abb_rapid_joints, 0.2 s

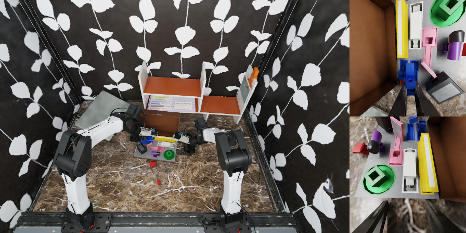R joints 13 117 68 -24 -43 -65, 370 -102 16, 7 72 -70, 100 -10 0, 70. L joints -24 113 85 -42 12 73, 401 92 72, 22 -34 -91, -96 10 -27, 16. Camera -131 -64 882, 65 -1 -76, 0 -100 2
T_ROB_R: MoveAbsJ [12.6,117.1,68.1,-23.7,-43.3,-65.3], vmax, fine, tool0;
T_ROB_R: g_MoveTo 70.0;
T_ROB_L: MoveAbsJ [-23.6,113.1,85.2,-41.6,12.0,73.2], vmax, fine, tool0;
T_ROB_L: g_MoveTo 15.9;

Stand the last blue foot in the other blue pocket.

T_ROB_R: g_MoveTo 70.4;
T_ROB_L: MoveAbsJ [-23.7,113.3,85.4,-41.7,11.8,73.1], vmax, fine, tool0;
T_ROB_L: g_MoveTo 0.0;
